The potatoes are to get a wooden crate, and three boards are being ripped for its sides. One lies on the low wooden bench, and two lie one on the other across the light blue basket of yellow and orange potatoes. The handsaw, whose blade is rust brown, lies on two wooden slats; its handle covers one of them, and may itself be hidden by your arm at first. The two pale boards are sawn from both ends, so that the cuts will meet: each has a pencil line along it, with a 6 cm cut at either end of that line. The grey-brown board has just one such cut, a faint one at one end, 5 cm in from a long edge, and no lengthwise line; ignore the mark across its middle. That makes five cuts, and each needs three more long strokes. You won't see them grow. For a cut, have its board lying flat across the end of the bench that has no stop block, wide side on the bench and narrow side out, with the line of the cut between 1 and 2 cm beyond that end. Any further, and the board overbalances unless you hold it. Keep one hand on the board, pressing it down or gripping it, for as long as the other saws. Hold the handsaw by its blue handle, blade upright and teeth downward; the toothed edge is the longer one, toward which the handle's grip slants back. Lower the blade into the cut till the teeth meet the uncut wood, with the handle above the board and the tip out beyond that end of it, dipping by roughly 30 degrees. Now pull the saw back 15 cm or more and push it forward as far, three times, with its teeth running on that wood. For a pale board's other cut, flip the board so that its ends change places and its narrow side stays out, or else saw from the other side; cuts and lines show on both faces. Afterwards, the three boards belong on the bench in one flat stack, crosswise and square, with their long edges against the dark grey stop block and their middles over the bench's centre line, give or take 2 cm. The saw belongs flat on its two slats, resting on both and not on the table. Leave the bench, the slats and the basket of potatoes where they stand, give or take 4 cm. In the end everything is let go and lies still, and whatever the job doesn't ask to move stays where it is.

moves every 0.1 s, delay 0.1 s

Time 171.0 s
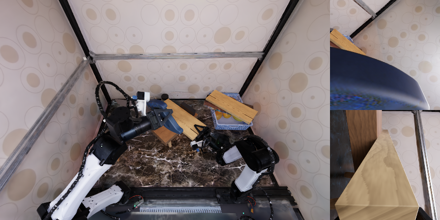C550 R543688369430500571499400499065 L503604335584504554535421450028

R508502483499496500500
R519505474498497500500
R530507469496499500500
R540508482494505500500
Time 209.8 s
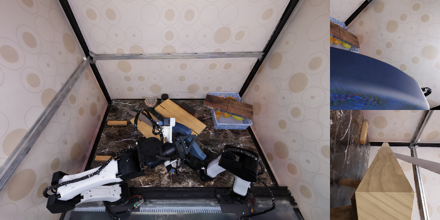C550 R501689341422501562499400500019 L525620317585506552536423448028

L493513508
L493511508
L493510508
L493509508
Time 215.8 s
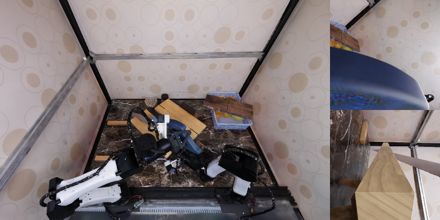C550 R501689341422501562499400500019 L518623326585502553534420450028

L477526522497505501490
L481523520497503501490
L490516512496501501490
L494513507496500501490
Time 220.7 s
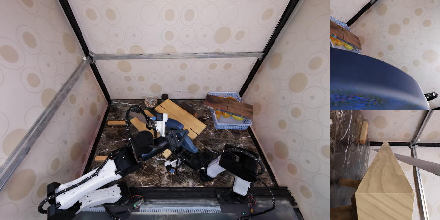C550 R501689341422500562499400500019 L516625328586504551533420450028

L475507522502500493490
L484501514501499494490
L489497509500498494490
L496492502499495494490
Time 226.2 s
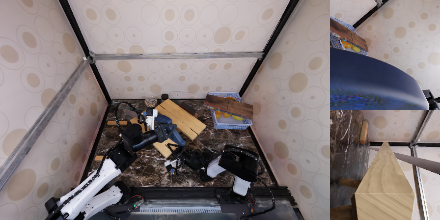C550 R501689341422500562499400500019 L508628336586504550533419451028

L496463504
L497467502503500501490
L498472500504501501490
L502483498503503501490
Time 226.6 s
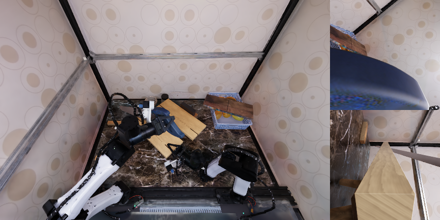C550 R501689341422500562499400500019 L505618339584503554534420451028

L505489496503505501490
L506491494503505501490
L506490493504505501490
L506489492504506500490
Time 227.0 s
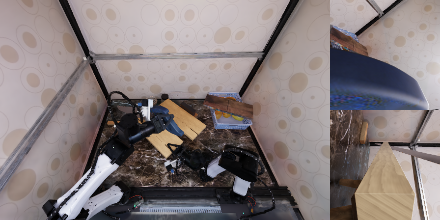C550 R501689341422500562499400500019 L505618340583505555536419453028

L506488492504506500490
L505488493505505500490
L504491494504504500490
L503495495503503500490
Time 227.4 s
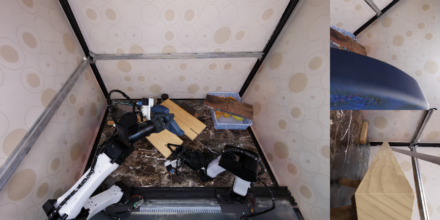C550 R501689341422500562499400500019 L505615339585503553534421450028

L502499498
hold
hold
hold
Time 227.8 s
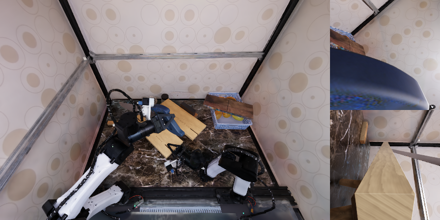C550 R501689341422500562499400500019 L506615338586503552534421449028

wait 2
L497512489501504506490
L493524478501509513490
L484536460502516519490
L475545446502520522490
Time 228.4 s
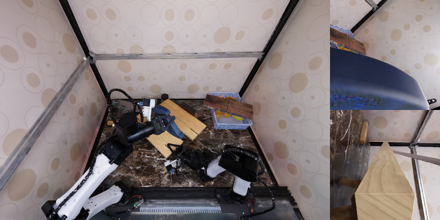C550 R501689341422500562499400500019 L505618334589508546536425444028

L468550450501520522490
L467556457500520521490
L467564474498515519490
L467570483496511517490
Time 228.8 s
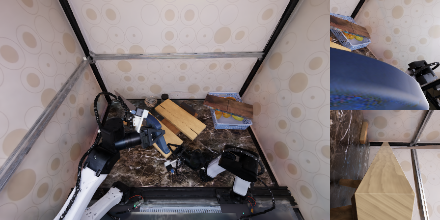C550 R501689341422500562499400500019 L492626323591521536541437434028

L471573478497509514490
L476570470499509512490
L483564461503511510490
L488558458505513508490
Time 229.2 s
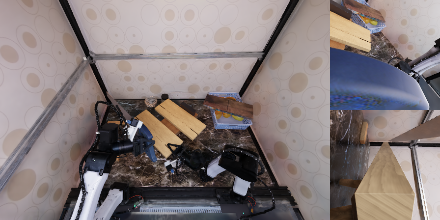C550 R501689341422500562499400500019 L482647320587534534548443433028

L492553463506513506490
L495549467505513504490
L497542473503512501490
L498535477502511499490
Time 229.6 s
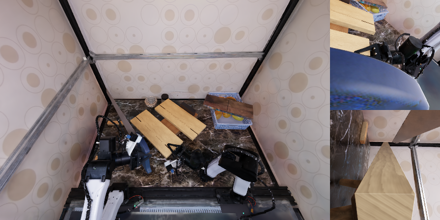C550 R501689341422500562499400500019 L479661313587539531548455424028

L497527483502510497490
L497521489501509496490
L494517497499508495490
L491514502497506495490
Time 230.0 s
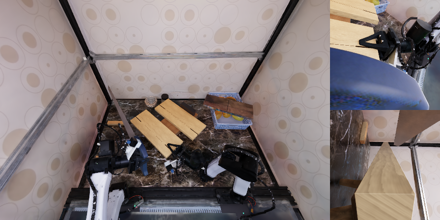C550 R501689341422500562499400500019 L475669314586542530546462420028

L484517507491506497490
L478519511487505501490
L473524507482508507490
L471528500479511512490
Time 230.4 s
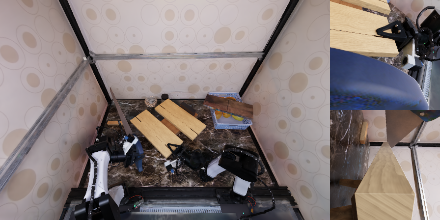C550 R501689341422500562499400500019 L465678323584549522546457422028

L474527486477514514490
L478526476474515515490
L481521468473514515490
L483515465472512515490
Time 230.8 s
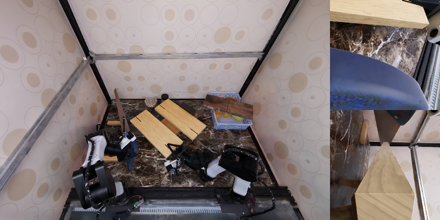C550 R501689341422500562499400500019 L453691325570572503545459421028

L484508463471509516490
L486503462470506517490
L488499461470504518490
L488497459469502518490
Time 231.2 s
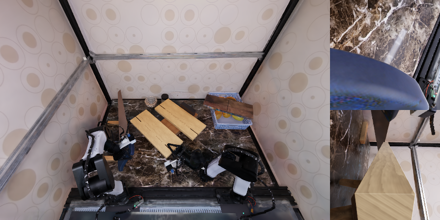C550 R501689341422500562499400500019 L445695324552585491547462420028

L488496459471504517490
L488496459473507515490
L485497456476509509490
L480498453479509503490
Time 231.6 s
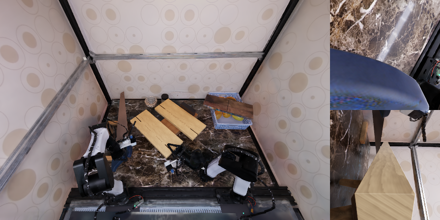C550 R501689341422500562499400500019 L439697322532592479546466418028

L475498453482508498490
L472498455484506494490
L474499458485504494490
L478500463486504494490
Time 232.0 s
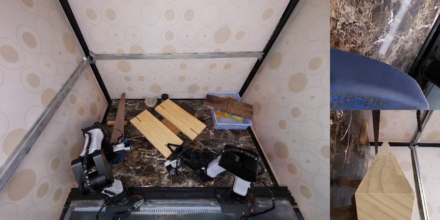C550 R501689341422500562499400500019 L425700318526594476542467415028

L483499469488505496490
L486499473489505498490
L490498475490504499490
L492498476490503499490
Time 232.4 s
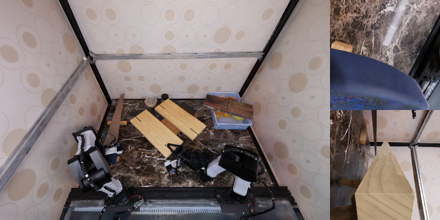C550 R501689341422500562499400500019 L413703317517596477537472411028

L500496474489500497490
L507496473488497495490
L515494473487495492490
L520494473487494491490
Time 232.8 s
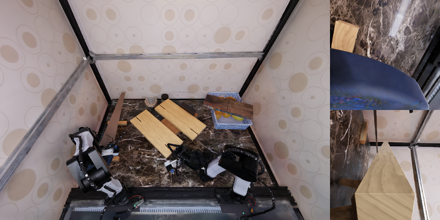C550 R501689341422500562499400500019 L407704317509597478534476409028

L523493473486493490490
L524493473486493489490
L525493473486493489490
L525493473487493489490
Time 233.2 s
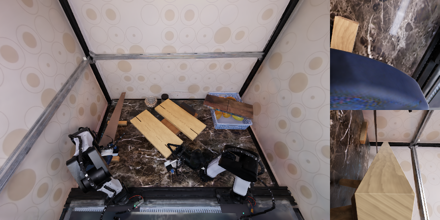C550 R501689341422500562499400500019 L407704316508597477533476409028

L524493474487493489490
L523493475488493490490
L521493478489494490490
L519494481491496491490
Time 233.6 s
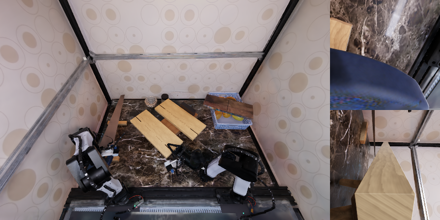C550 R501689341422500562499400500019 L409703314512596473537471412028

L516495484493499493490
L512496487494500494490
L509497490496501496490
L506498492497501497490
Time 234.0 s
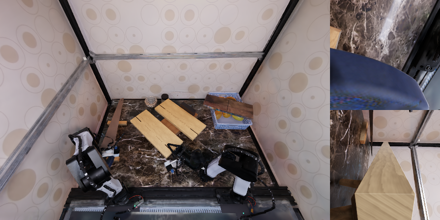C550 R501689341422500562499400500019 L412702311518593469537465414028

L503499495
L501499497
L501499497
L501499497
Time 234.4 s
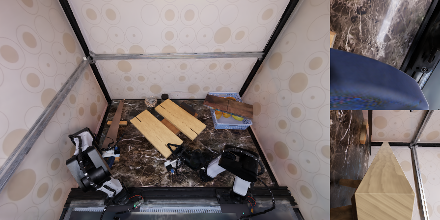C550 R501689341422500562499400500019 L413702311519593469537464414028

L500499497
L500499497
L500499497
L500499497
L500499498
L500499498
L500499498
L500499498
L493507501502501507490
L487514504505501513490
L484520504506501516490
L481522506507500519490
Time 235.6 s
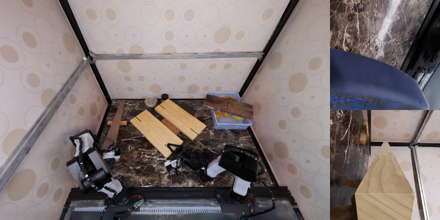C550 R501689341422500562499400500019 L412705309514594470537467413028

L482523507508500519490
L483522508508500519490
L485520507508499517490
L487518507507498515490
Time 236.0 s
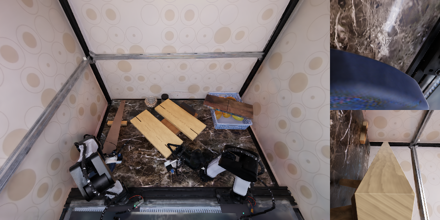C550 R501689341422500562499400500019 L411712307501596473538475411028

L488512508506498512490
L489510509505497511490
L489510509504497510490
L490511509503497510490
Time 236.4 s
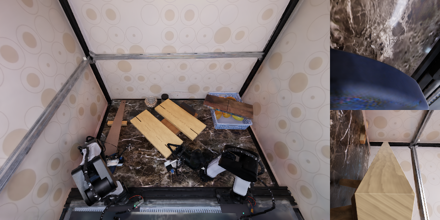C550 R501689341422500562499400500019 L410715306494597475539479410028

L491511508503497509490
L491510507502497508490
L493509505501497507490
L495508502500498506490
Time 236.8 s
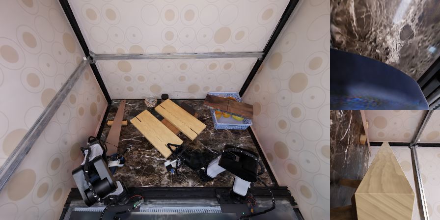C550 R501689341422500562499400500019 L410718307491597477539482410028

L497508501499498505490
L497507501499498505490
L496505500499497504490
L496504500499498504490
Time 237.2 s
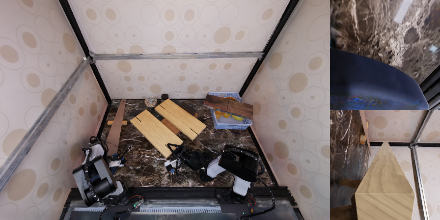C550 R501689341422500562499400500019 L410719307489597478540484410028

L496503499499498503490
L496503499499498503490
L496503499499498503490
L496502499499498503490
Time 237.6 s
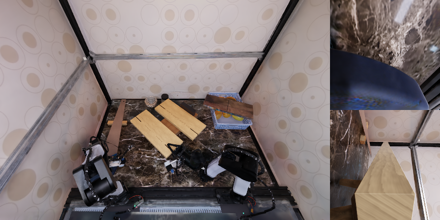C550 R501689341422500562499400500019 L410719307489597478540484410028

L497502499499498503490
L497502500499498502490
L498502500
L498502500
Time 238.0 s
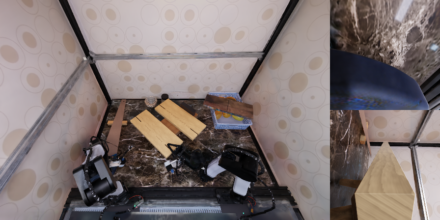C550 R501689341422500562499400500019 L410719307487597477540484410028

L499502500
hold
hold
hold
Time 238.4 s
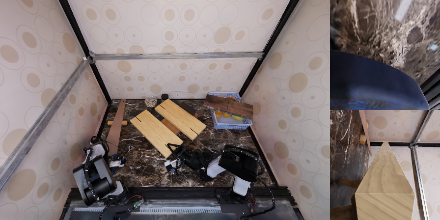C550 R501689341422500562499400500019 L410719307487596477541484410028

hold
L499501501500500500516
L499501501500500500516
L499501501500500500515
L501499503
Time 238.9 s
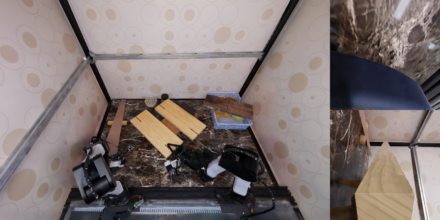C550 R501689341422500562499400500019 L409720307486596474542482411043

L501498503
L502498503
L501498503
L501498502
L501498502
L501499501
